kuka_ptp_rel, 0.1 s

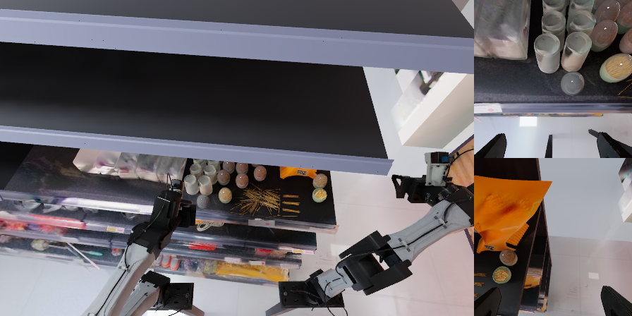R joints -64 91 95 -62 -49 -48, 273 -524 313, 83 1 -56, -1 -100 -3, 92. L joints -19 50 38 -37 -9 -9, 255 187 158, 67 -8 -74, -12 -99 0, 82. Camera -99 8 981, 56 -2 -83, -1 -100 1

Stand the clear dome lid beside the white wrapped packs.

L: PTP_REL {A1 -1.72, A2 3.09, A3 -0.55, A4 3.22, A5 -0.91, A6 -1.15}
L: GRIP(76.7)
